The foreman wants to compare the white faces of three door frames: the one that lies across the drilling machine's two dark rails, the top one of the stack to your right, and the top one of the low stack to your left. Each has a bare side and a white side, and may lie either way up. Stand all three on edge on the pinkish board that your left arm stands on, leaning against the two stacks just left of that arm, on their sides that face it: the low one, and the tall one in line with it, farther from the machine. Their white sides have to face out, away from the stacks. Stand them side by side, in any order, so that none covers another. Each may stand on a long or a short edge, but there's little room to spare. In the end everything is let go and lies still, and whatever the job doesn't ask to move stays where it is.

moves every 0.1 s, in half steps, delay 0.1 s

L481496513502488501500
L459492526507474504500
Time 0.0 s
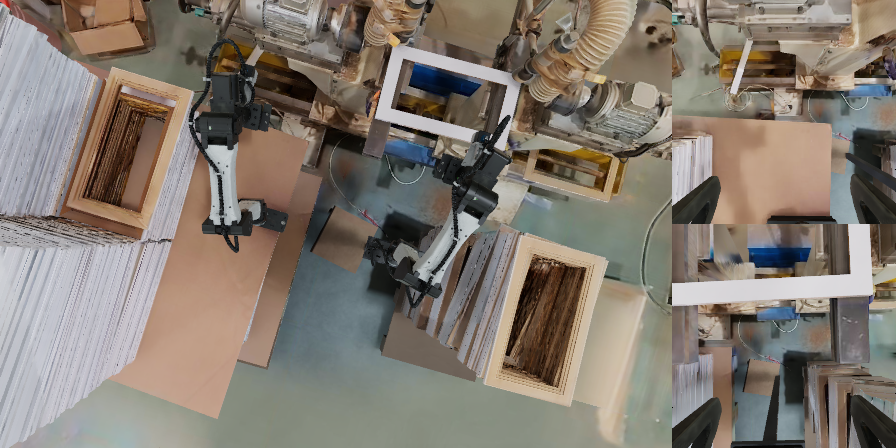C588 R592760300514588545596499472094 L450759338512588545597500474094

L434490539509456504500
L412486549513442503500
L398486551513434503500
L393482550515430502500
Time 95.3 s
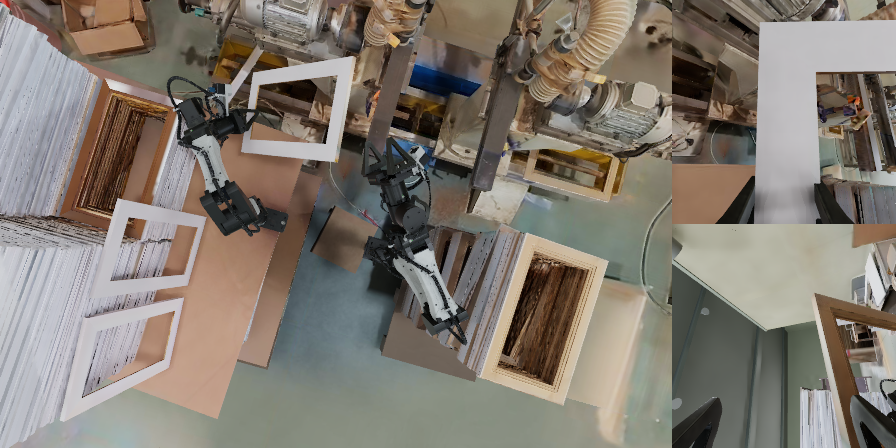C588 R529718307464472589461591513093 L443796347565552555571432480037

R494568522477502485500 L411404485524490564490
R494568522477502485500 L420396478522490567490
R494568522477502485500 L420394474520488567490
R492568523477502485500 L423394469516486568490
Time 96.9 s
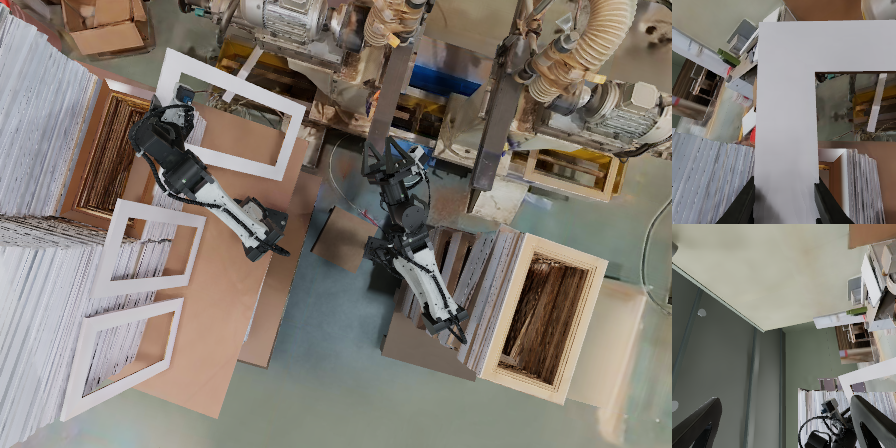C588 R529719307464474589462592511093 L401733333466540585568573493037

R496558518480502489500 L453350440514470591490
R496558518480502489500 L459370439510472591490
R496554516482502488500 L462386438507472587490
R495546514485502490500 L466418445505476579490
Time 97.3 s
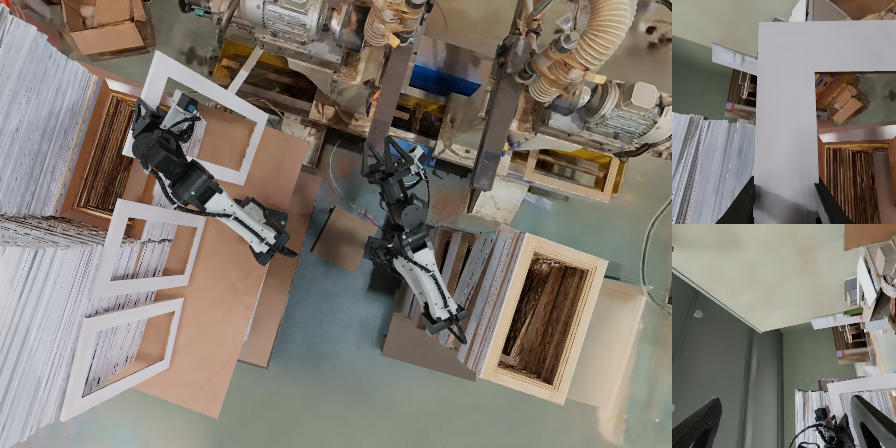C588 R529721308464476590463593509093 L397720325449523583536593496037

R497542513487502491500 L469452455503482572490
R497542513487502491500 L461474469504486553490
R499542513487502491500 L455478479507488540490
R497538511487502491500 L455470487511492532490
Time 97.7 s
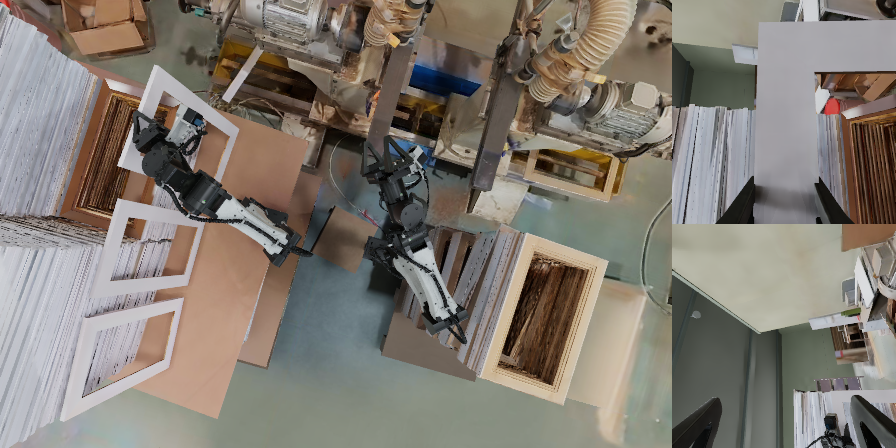C588 R529722308463477590463593509093 L393726320443518580521598492037

R497538511487500491500 L458468489512494530490
R499538511487502491500 L465460487512494528490
R499538511487502491500 L472454487512494528490
R497538511487500491500 L478454489509492525490
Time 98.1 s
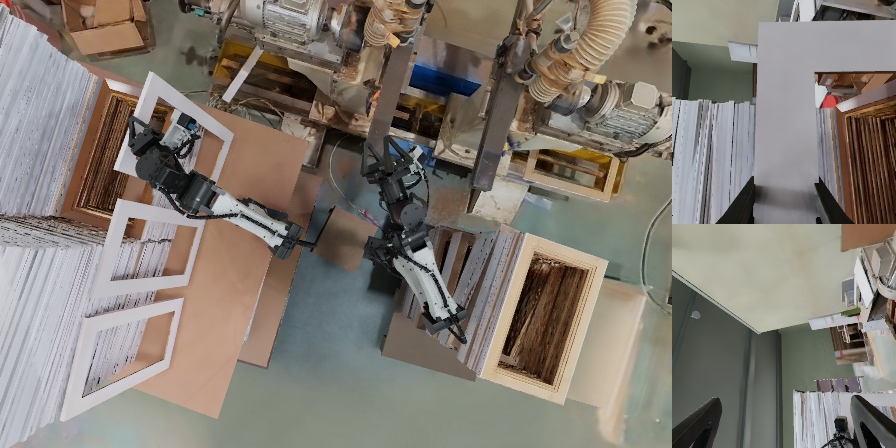C588 R529722308463477590463593509093 L388731319443519580521597492037

R499536511487500491500 L478464487507488519490
R499536511487500491500 L480470487504488515490
R496536509488500493500 L478476487504488514490
R494534508490500492500 L478480487501486512490
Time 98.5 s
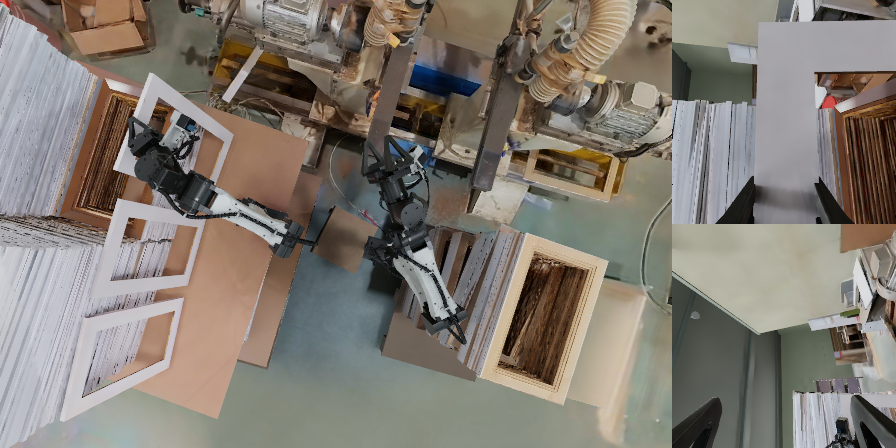C588 R529722308464478591464593508093 L388732320443519580521597492037

R494534508490500492500 L478486487500486508490
R496534509490500492500 L480482487501488510490
R498534509490502492500 L478478487501486512490
R498534509490502492500 L478476487501486512490
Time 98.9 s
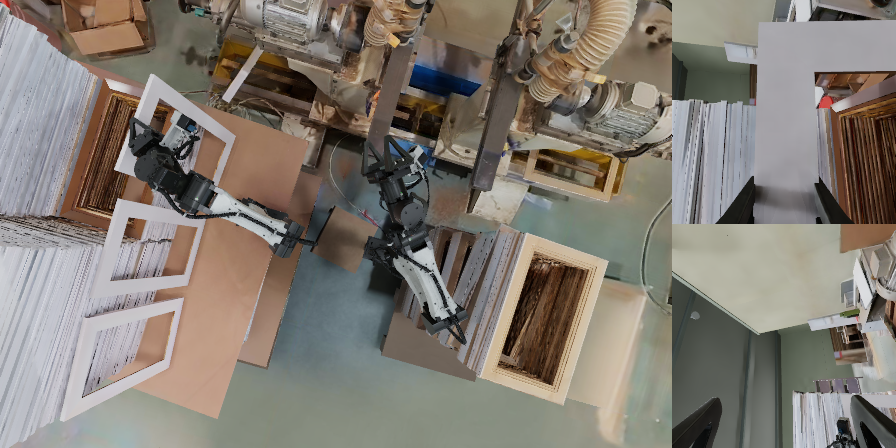C588 R529722308464478591464593508093 L388734320444521580523597491037

R496534509490500492500 L478474487502486514490
R498534509490502492500 L477472485502486514490
R496534509490502492500 L477472485502486514490
R496534509490500492500 L477472485504486514490
R498534509490502492500 L478472487504486514490
R498534509490502492500 L478470487504486514490
R496534509490500492500 L478468487504486514490
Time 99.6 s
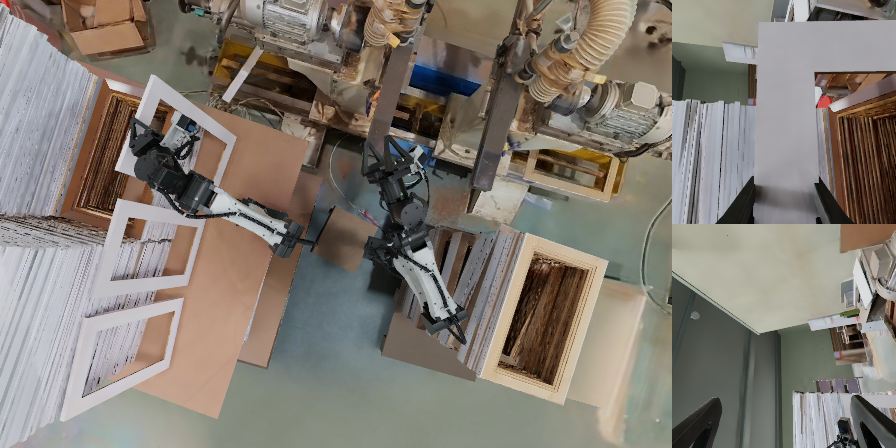C588 R529722308464478591464593508093 L388735320444522580523597490037

R498534509490502492500 L478468487504486514490
R498534509490502492500 L478468487504486514490
R496534509490500492500 L478468487504486514490
R498534509490502492500 L477468485504486514490
R498534509490502492500 L477468485504486514490
R496534509490500492500 L480468487504488514490
R498534509490502492500 L480468489504488514490
R498534509490502492500 L462456481506482523490
R496534509490500492500 L443444472510476530490
R498534509490502492500 L434458472508478529490
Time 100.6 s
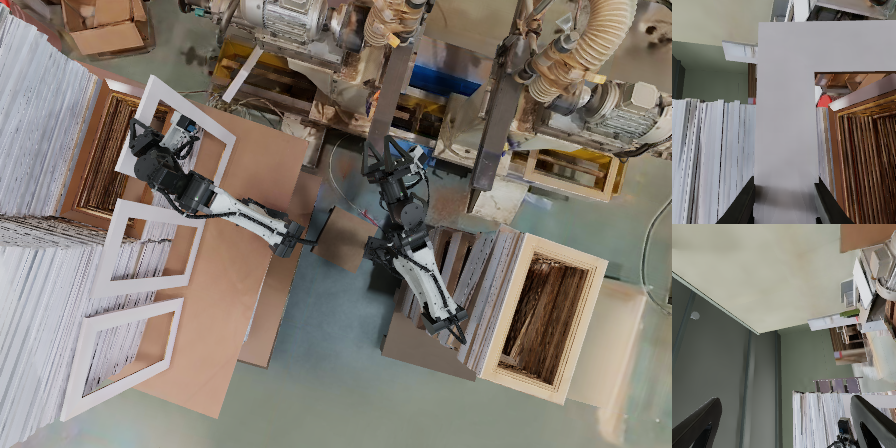C588 R529723308464478591464593508093 L386734318442521579522597491037

R498534509490502492500 L435476480507482525490
R496534509490500492500 L444494490503488520490
R498534509490502492500 L451504497504494515490
R498534509490502492500 L460504498504494514490
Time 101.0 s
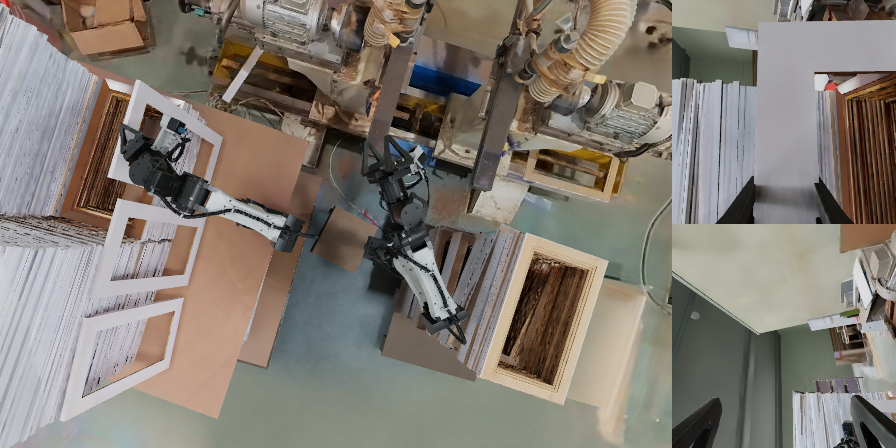C588 R529723308464478591464593508093 L379738316437520575521597492037

R496534509490500492500 L466502499504494514490
R498534509490502492500 L486502504504502507490
R498534509490502492500 L498516509502506499490
R496534509490500492500 L498516507
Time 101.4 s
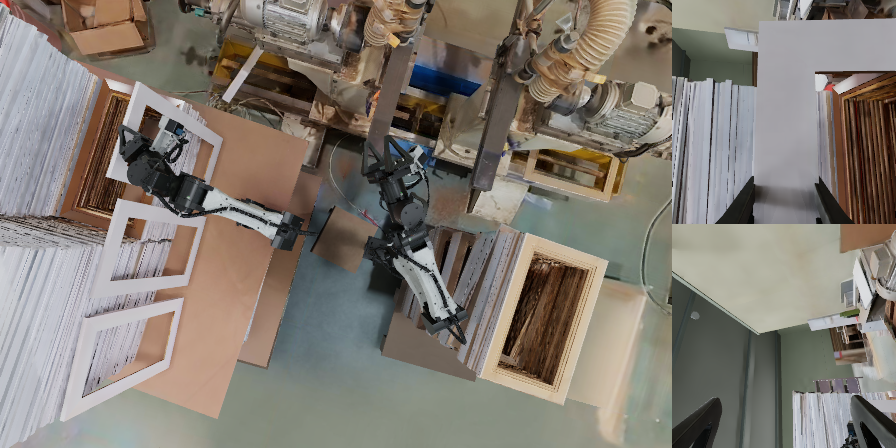C588 R529723308464478591464593508093 L378740317438518577520598493037

R498534509490502492500 L497516503
R498534509490502492500 L492516502
R496534509490500492500 L492516502
R498534509490502492500 L492516500
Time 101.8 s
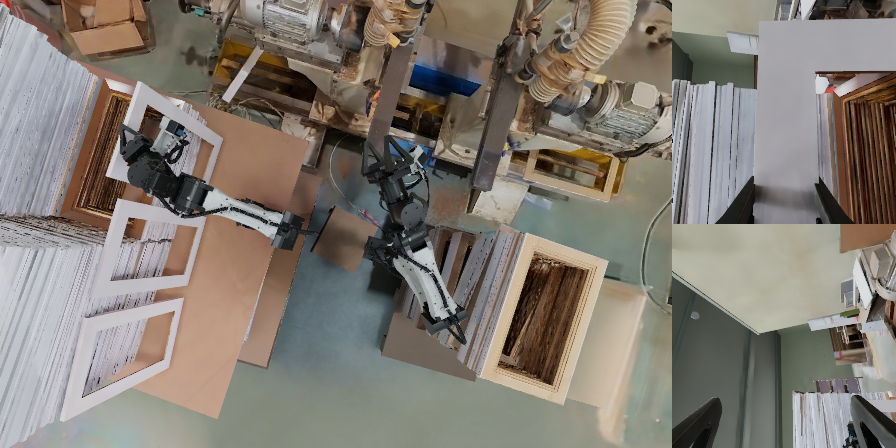C588 R529723308464478591464593508093 L378740317439518577520598493037

R496534509490502492500 L492516500
R496534509490500492500 L492516500
R498534509490502492500 L492516500
R498534509490502492500 L492516500
R496534509490500492500 L492516500
R498534509490502492500 L492516500
R498534509490502492500 L490516501
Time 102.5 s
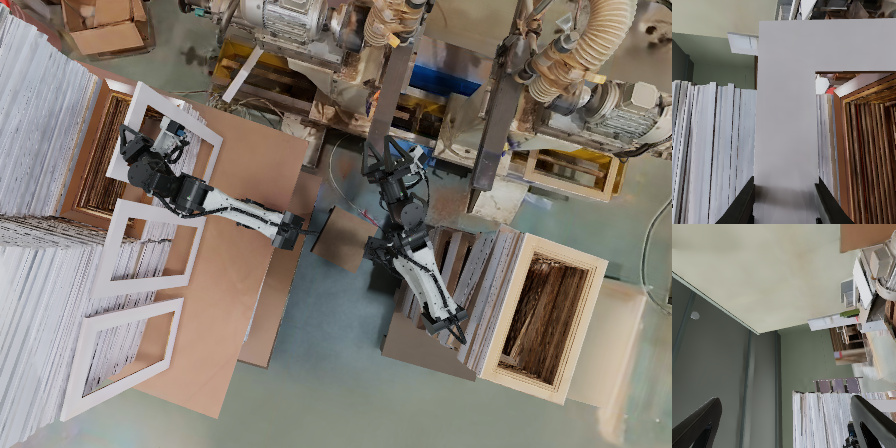C588 R529723308464478591464593508093 L378740317439517578519598493037

R496534509490500492500 L490516501
R498534509490502492500 L490516501499496496540
R498534509490502492500 L490516501498496494540
R496534509490500492500 L492514500499496496540
R498534509490502492500 L494504500499496498511
R498534509490502492500 L494502500499496498507
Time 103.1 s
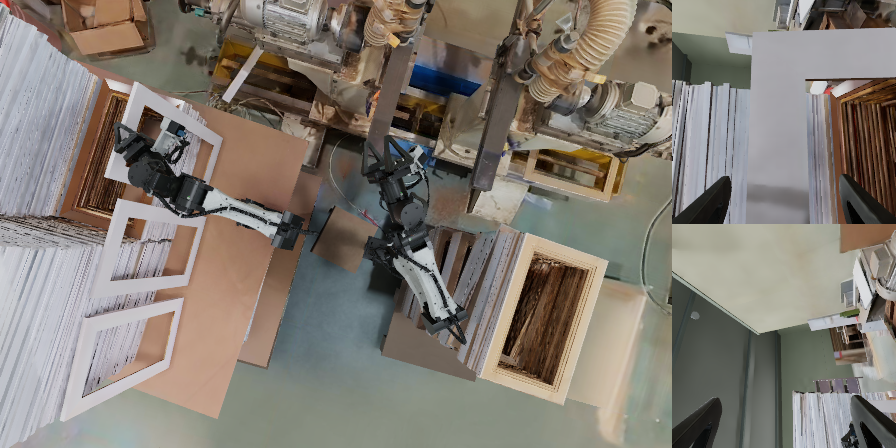C588 R529723308464478591464593508093 L378742317440518578521598493082

R496534509490500492500 L494502500
R498534509490502492500 L491502498
R498534509490502492500 L491502498
R496534509490500492500 L491502498
R498534509490502492500 L508508492499498496510
R498534509490502492500 L523516485498500492510
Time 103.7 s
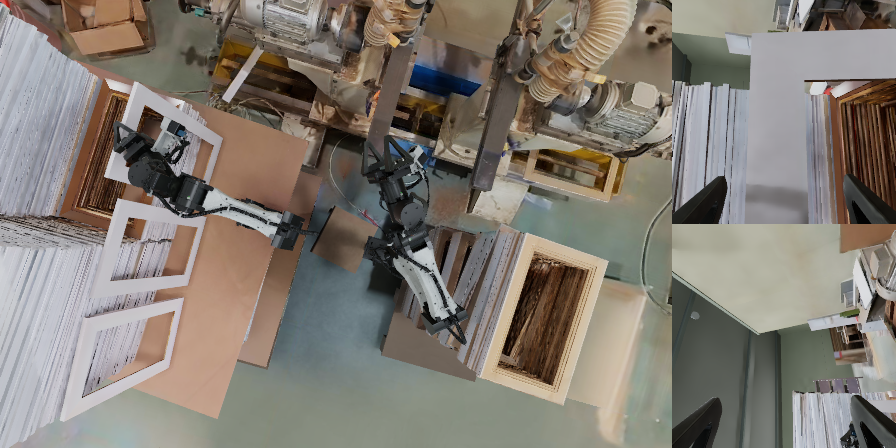C588 R529723308464478591464593508093 L378742317440519578521598493089

R496534509490500492500 L544504471496500495505
R498534509490502492500 L560492461497500497500
R498534509490502492500 L572486452
R496534509490500492500 L577484448
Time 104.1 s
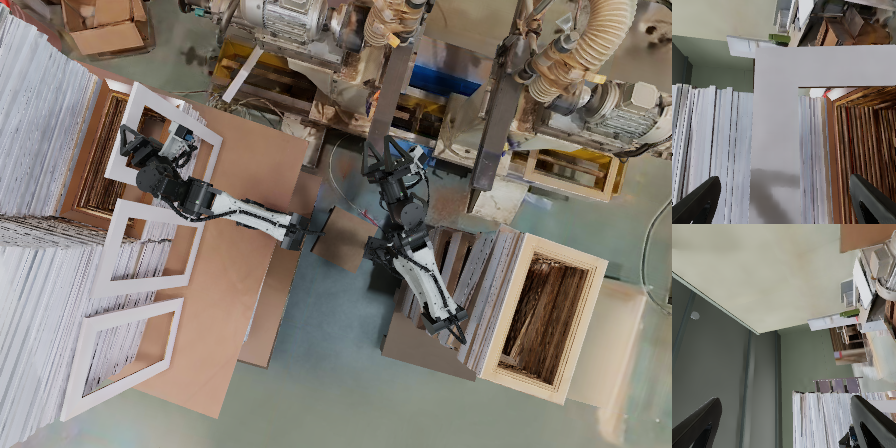C588 R529723308464478591464593508093 L385740313440517578521598494093

R498534509490502492500 L575484469496496495500
R498534509490502492500 L572478489496492495500
R496534509490500492500 L563482504496494495500
R498534509490502492500 L543484497496486493500
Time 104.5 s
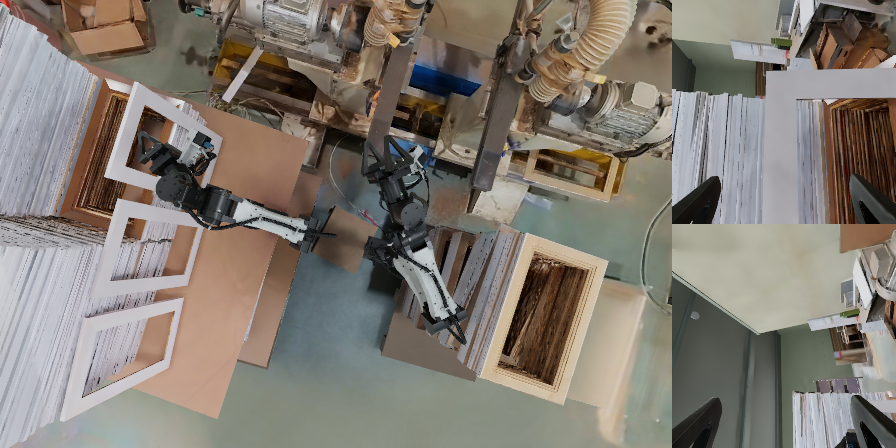C588 R529723308464478591464593508093 L399737313444516582519598493093

R498534509490502492500 L510492485496482495500
R496534509490500492500 L496492485498484499500
R498534509490502492500 L490490480498484501500
R498534509490502492500 L493488481498486501500
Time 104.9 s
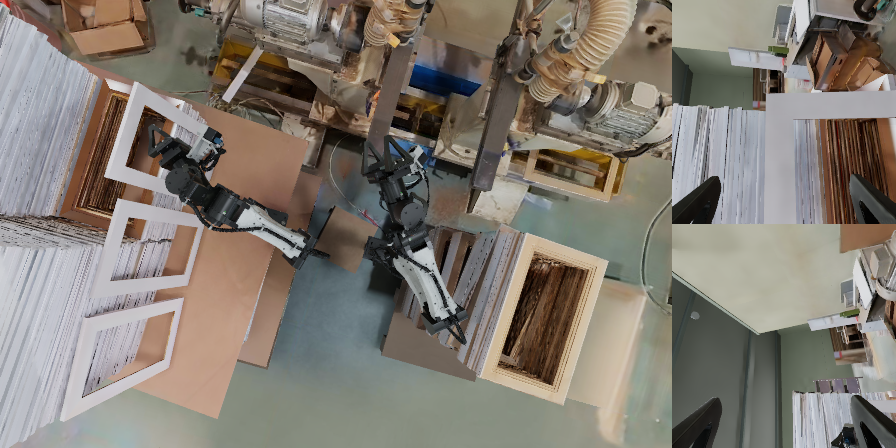C588 R529723308464478591464593508093 L401737314444518581521598492093

R496534509490500492500 L493488481500488500500
R498534509490502492500 L495488481500488500500
R498534509490502492500 L496486485500490500500
R496534509490500492500 L498488484500490500500
R498534509490502492500 L498488484500490500500
R498534509490502492500 L498486484500490500500
R496534509490500492500 L498486484500490500500
R498534509490502492500 L498488484500490500500
R498534509490502492500 L498486484500490500500
R496534509490500492500 L498486484500490500500
R498534509490502492500 L498488484500490500500
R498534509490502492500 L498486484500490500500
R496534509490500492500 L498486484500490500500
R498534509490502492500 L498488484500490500500
R498534509490502492500 L498486484500490500500
R496534509490500492500 L498486484500490500500
R498534509490502492500 L496488485500490500500
R498534509490502492500 L496488485500490500500
R496534509490500492500 L498486484500490500500
R498534509490502492500 L498488484500490500500
R498534509490502492500 L498486484500490500500
R496534509490500492500 L498488484500490500500
R498534509490502492500 L498488484500490500500
R498534509490502492500 L498486484500490500500
R496534509490500492500 L498486484500490500500
R498534509490502492500 L498486484500490500500
R498534509490502492500 L498488484500490500500
R496534509490500492500 L498488484500490500500
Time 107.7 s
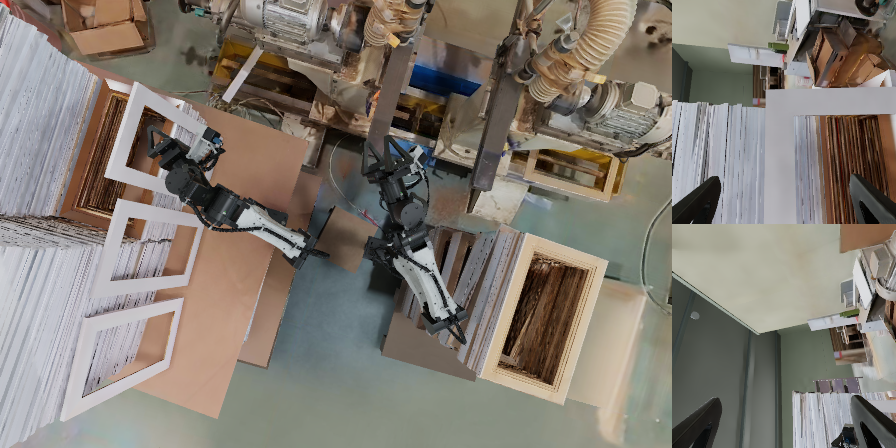C588 R529723308464478591464593508093 L401737313442519580521597492093

R498534509490502492500 L498488486501492502500
R498534509490502492500 L499490488501492502500
R496534509490500492500 L499488488501494502500
R498534509490502492500 L499488488501494502500
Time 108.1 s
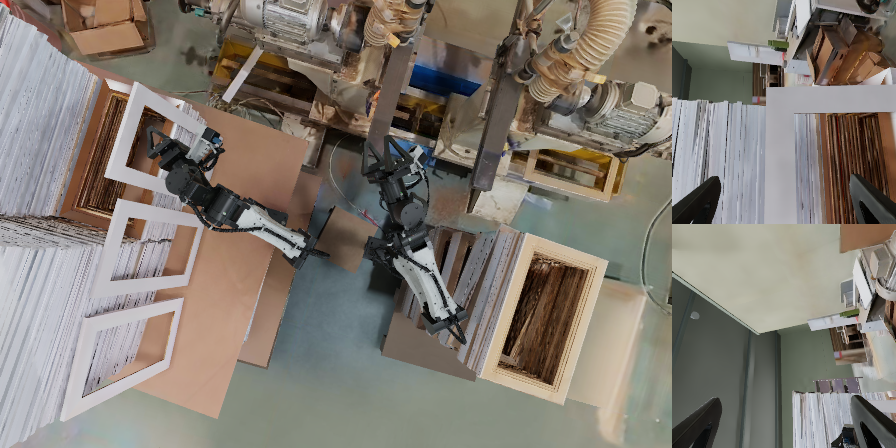C588 R529723308464478591464593508093 L401737313442519579521597492093

R498534509490502492500 L499488490501494502500
R496534509490500492500 L501488489501494502500
R498534509490502492500 L501488489
R498534509490502492500 L501488489501494502500
R496534509490500492500 L501488489
R498534509490502492500 L501488489
R498534509490502492500 L501488489501494502500
R496534509490500492500 L501488489
R498534509490502492500 L499488490501494502500
R498534509490502492500 L499488490501494502500
R496534509490500492500 L501488489
R498534509490502492500 L501488489
R498534509490502492500 L501488489
R496534509490500492500 L501488489
R498534509490502492500 L501488489
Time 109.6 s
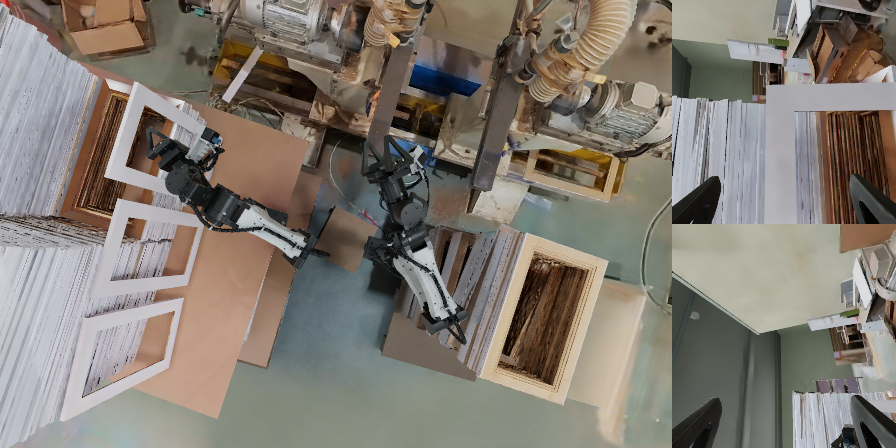C588 R529723308464478591464593508093 L400737312441519578521598492093

R498534509490502492500 L502490491
R496534509490500492500 L502492493
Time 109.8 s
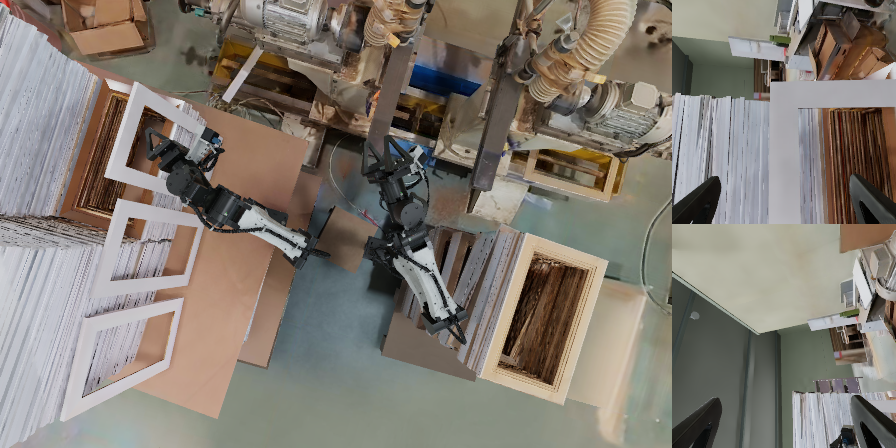C588 R529723308464478591464593508093 L400736312440518578520598493093

done
